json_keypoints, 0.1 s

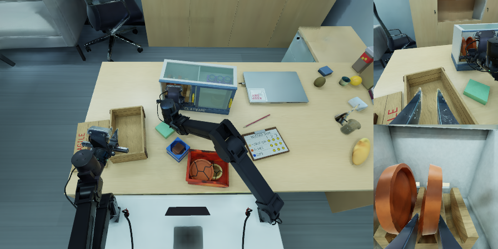R 543 60 96, 98 -13 -16, -13 -99 2, 25. L 268 294 191, 97 -16 -17, -16 -99 0, 18. Camera -113 30 866, 52 -2 -85, 0 -100 2
{"right": {"points": [425.8, 75.7, 114.7, 546.2, 82.3, 95.5, 540.4, 37.7, 96.5]}, "left": {"points": [150.8, 312.8, 211.0, 264.4, 274.6, 190.8, 270.6, 312.5, 190.7]}}

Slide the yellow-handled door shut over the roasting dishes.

{"right": {"points": [386.6, 79.9, 124.2, 507.1, 85.4, 105.4, 501.2, 41.9, 106.2]}, "left": {"points": [150.8, 312.8, 211.1, 264.3, 274.1, 190.9, 270.7, 313.0, 190.8]}}
